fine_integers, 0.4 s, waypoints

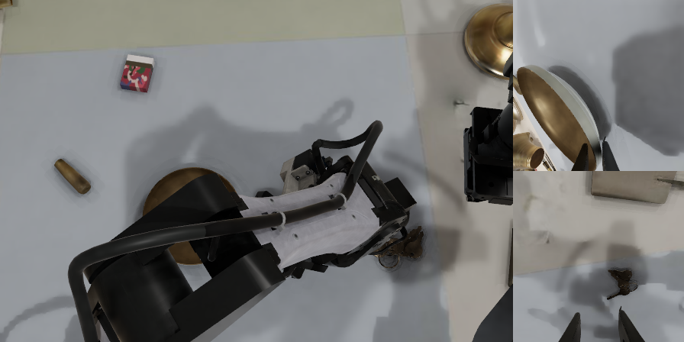R 246 -259 129, -3 3 -100, -99 10 3, 31. L 212 16 38, 26 58 -77, -35 -69 -63, 10. Camera -9 -3 847, 35 0 -94, -1 -100 0
24640,-25903,12895,-20997,23307,683,3054,21174,1644,3790,-24006,5572,-1649,1010

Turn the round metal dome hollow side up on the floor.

24884,-26172,13667,-21101,23214,194,3022,21514,2171,2720,-23304,5651,-1939,0
